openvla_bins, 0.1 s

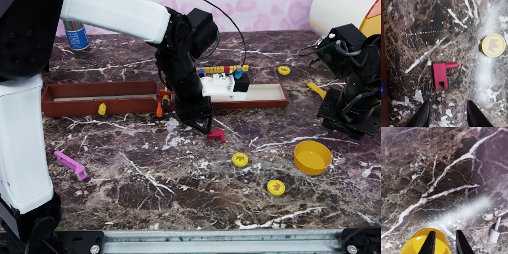R 303 12 646, 14 47 87, 85 39 -35, 22. L 30 -11 683, 35 65 68, 7 70 -71, 42. Camera 540, -2 -70 -72

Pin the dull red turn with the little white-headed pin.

133 130 125 126 131 135 61 128 127 128 128 128 128 117
